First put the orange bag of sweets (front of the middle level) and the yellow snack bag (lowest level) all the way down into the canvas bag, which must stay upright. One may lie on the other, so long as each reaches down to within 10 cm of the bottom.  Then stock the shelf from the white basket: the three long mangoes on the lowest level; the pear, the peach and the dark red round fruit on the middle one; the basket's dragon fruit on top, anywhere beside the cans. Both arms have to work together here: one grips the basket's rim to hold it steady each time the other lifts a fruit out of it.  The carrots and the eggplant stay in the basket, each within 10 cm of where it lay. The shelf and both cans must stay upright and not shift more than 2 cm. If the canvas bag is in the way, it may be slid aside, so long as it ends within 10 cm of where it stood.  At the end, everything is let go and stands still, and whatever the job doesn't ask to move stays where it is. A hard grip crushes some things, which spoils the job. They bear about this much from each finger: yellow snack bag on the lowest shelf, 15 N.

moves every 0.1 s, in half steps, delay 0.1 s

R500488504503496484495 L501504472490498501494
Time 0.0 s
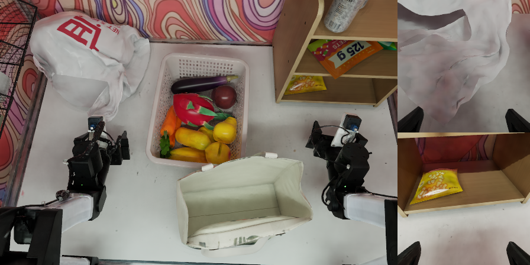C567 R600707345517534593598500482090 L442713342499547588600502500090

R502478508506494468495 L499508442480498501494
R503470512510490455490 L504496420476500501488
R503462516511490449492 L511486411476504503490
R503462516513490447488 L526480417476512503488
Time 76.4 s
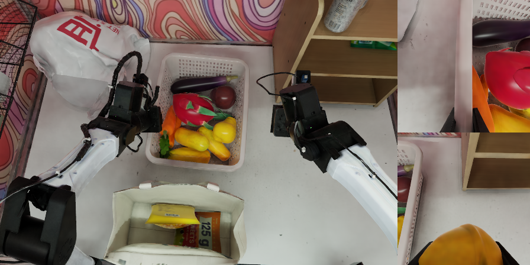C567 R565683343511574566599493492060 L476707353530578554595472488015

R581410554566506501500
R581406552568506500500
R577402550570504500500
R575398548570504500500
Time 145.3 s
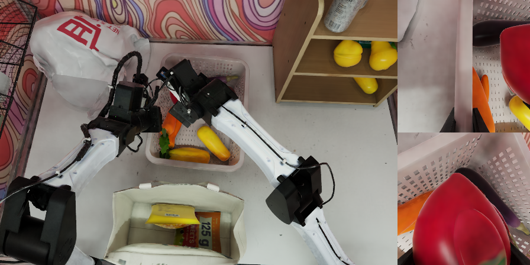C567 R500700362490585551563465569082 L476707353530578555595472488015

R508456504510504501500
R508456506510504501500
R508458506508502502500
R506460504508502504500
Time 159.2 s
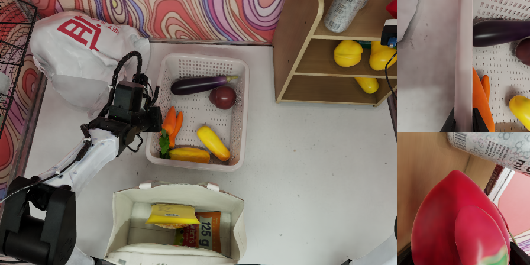C567 R622626379508532595468411532088 L476707353530578555595472488015

R504502504
R504500504
hold
hold
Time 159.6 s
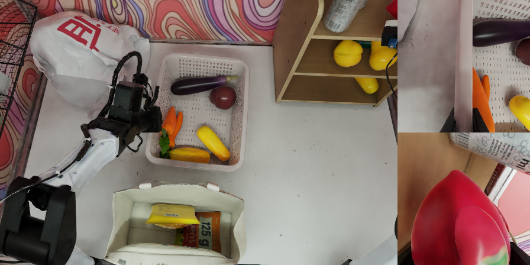C567 R622626379508531595466411531088 L476707353530578555595472488015

hold
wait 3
R501508516498504500500
R504516532496506500500
R505520548494508498500
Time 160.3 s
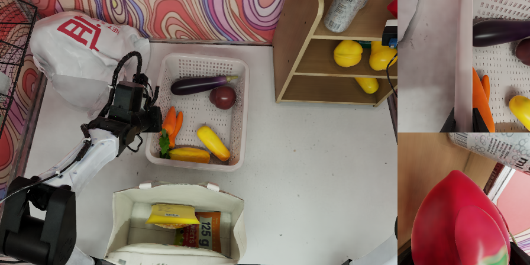C567 R623625380508530595465411531088 L476707353530578555595472488015

R507528560492508498500
R499540562488506501500
R493546560486506501500
R494546546486506501500
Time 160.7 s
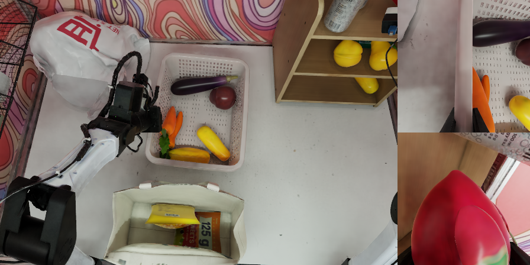C567 R624625387511528595464412530088 L476707353530578555595472488015

R494546534486506501500
R495552522484506503500
R497550520484504503500
R495548520484504501500
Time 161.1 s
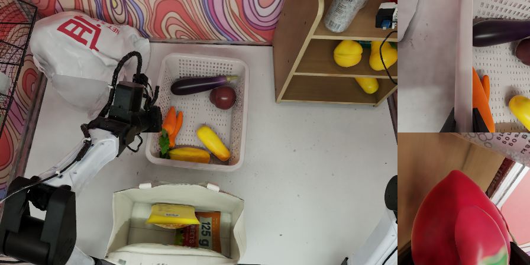C567 R624628392512531594464412533088 L476707353530578555595472488015

R495546522486504501500
R493544518486504501500
R493540514488502501500
R493534510490502501500
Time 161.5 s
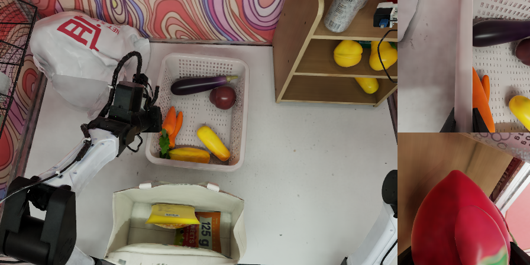C567 R624630394513533594465413535088 L476707353530578555595472488015

R492532508490502501500
R494534500488502503500
R493534490486502503500
R493532484484502503500
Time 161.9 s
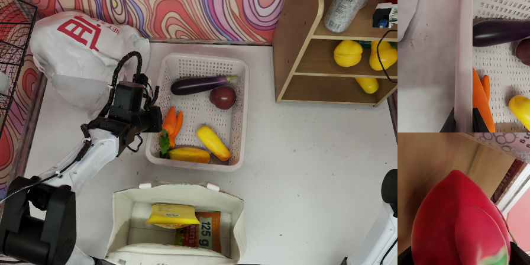C567 R624631394513534593465414536088 L476707353530578555595472488015

R493530476484504503500
R492512466486504503500
R492508460486504503500
R492508468488502503500
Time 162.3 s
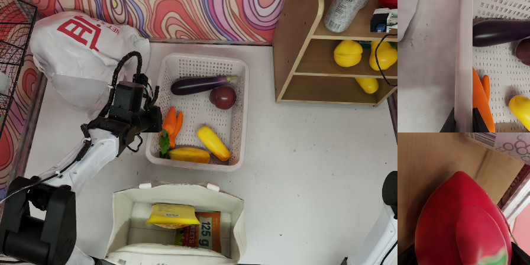C567 R624634392513539591466415541088 L476707353530578555595472488015

R494510470488502503500
R494510470490502503500
R494510468490504503500
R496508466490504503500
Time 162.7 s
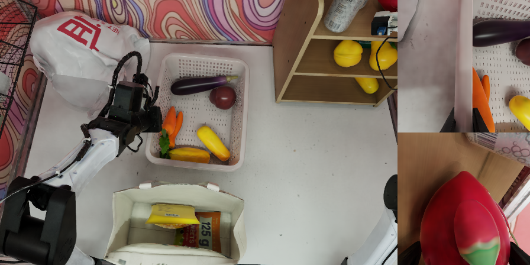C567 R624634389513541590467416543088 L476707353530578555595472488015

R498506470490504503500
R499506474490502503500
R499506476492502502500
R499504478494502502500
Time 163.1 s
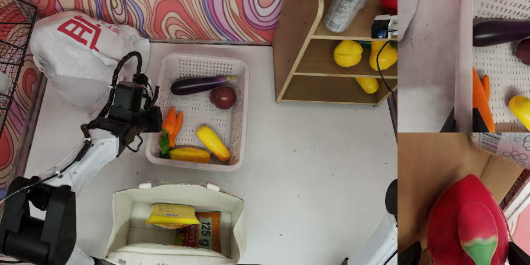C567 R623634387513543589467417545088 L476707353530578555595472488015

R497500480494502500500
R497500484
R499502486
R501500486
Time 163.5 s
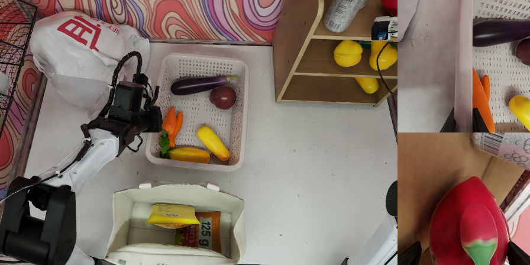C567 R623635386513544589467417545088 L476707353530578555595472488015

R501498486
R499500488
R500500492
hold
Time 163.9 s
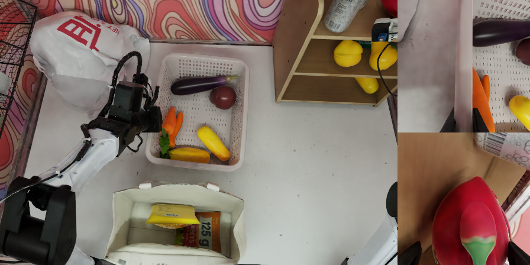C567 R623635385514545588468418547088 L476707353530578555595472488015

hold
hold
hold
R499494490500502502500
R497488478
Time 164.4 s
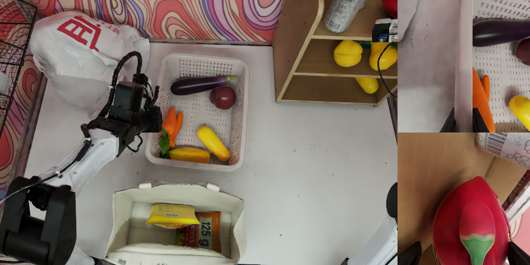C567 R623634384514546588468418548088 L476707353530578555595472488015

R494482468
R492478464500504502500
R492476460
R494486460
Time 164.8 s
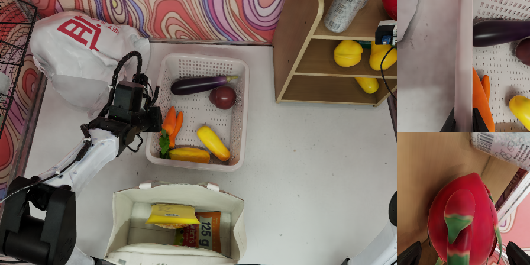C567 R622630379515545588468418547088 L476707353530578555595472488015

R494494464496500504500
R494490460
R492484456498500502500
R492494468
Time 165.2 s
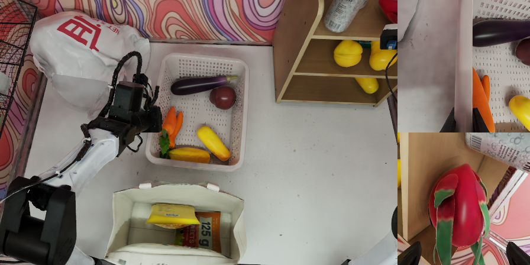C567 R621625372516544588468418547088 L476707353530578555595472488015

R495500484
R500510500
R502522508494500504500
R503522510494500504500
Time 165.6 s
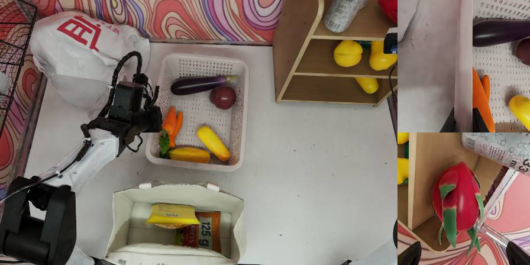C567 R619622368516543589467417546088 L476707353530578555595472488015

R503522510
R503518510
R503518512
R503516512
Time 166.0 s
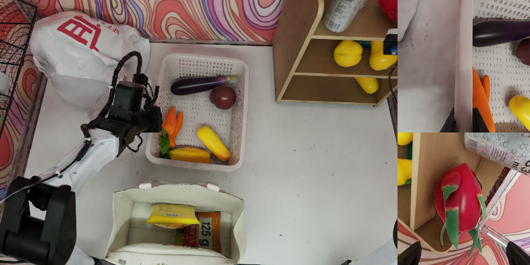C567 R619623368516544588468418547088 L476707353530578555595472488015

R503514510
R500508506
hold
R500494498
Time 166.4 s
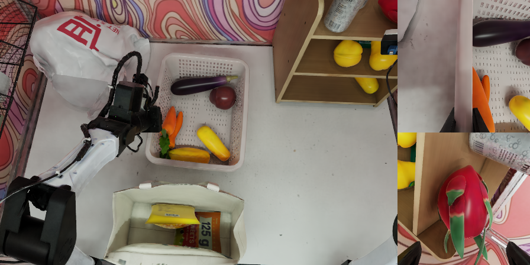C567 R620626369516546587469418548088 L476707353530578555595472488015

R498492498
R500494498
R498494498
R500494498
R500494498
R500494498
R500494498
R500494498
R497490484
R496486468
R491492440500506502500
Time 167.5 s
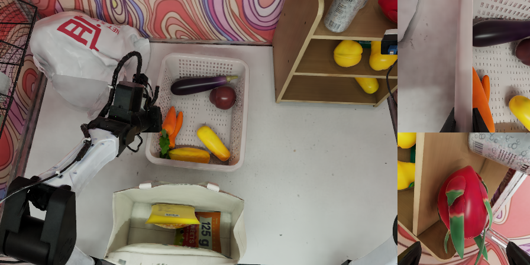C567 R620626369515546588469418548088 L476707353530578555595472488015

R488496417496510504500
R472504415494516508500
R462510426493522510500
R449540445485524515500
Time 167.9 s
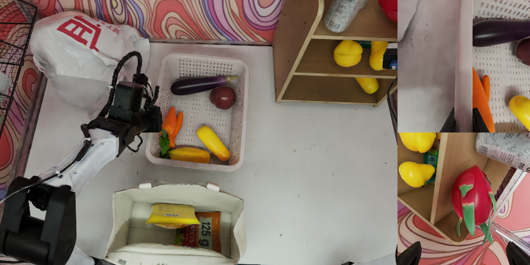C567 R618624358518547586474418550088 L476707353530578555595472488015

R436562461479522519500
R436572471475524519500
R439574475475526519500
R439572475477526519500
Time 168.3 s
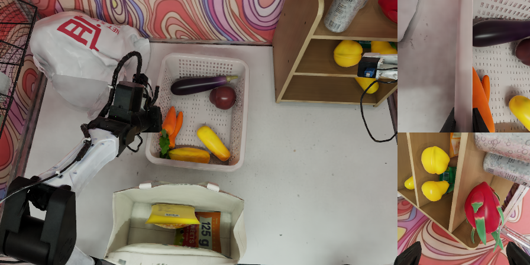C567 R606630353518555581485420558088 L476707353530578555595472488015

R439574475477526519500
R441576477475526517500
R441574479475526517500
R439580483473526517500
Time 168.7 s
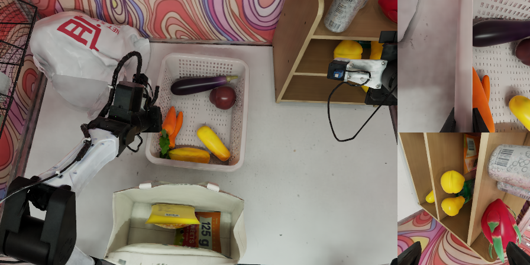C567 R594638351518563575498424565088 L476707353530578555595472488015

R437586487471526518500
R437584489473526515495
R437574487475526515495
R437564485479526515493
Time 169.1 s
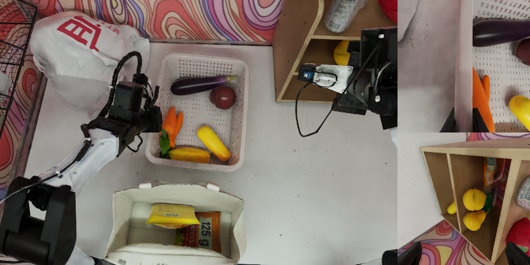C567 R583649350517574565512433573086 L476707353530578555595472488015

R437560485479524515500
R437562485479524513495
R437564485477524513500
R435566485477524513500
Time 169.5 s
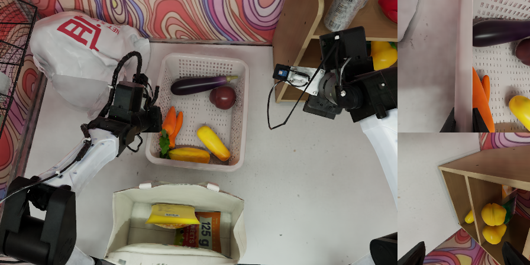C567 R571658349515581556525442577079 L476707353530578555595472488015

R433566483477522513500
R433566481477522513495
R431566480475520513495
R429568480475520513494
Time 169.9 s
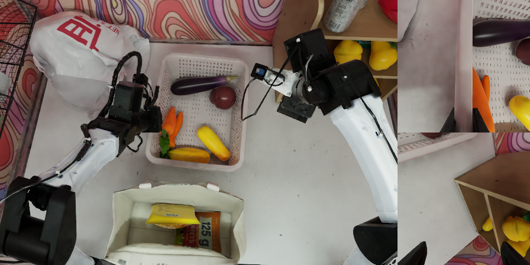C567 R561666349513587548537451579075 L476707353530578555595472488015

R427568478475520513500
R427570476475518513500
R427570476473518515500
R427570476473518515500
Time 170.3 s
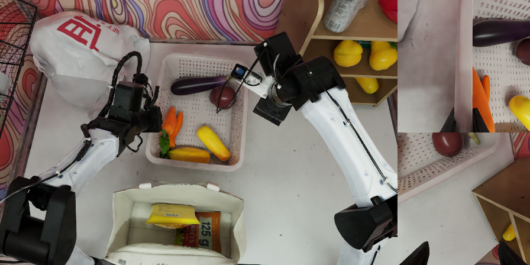C567 R549675349509592539548462579071 L476707353530578555595472488015

R427568476473518515500
R427570474473518513500
R426570470473518513500
R426570470473518513500
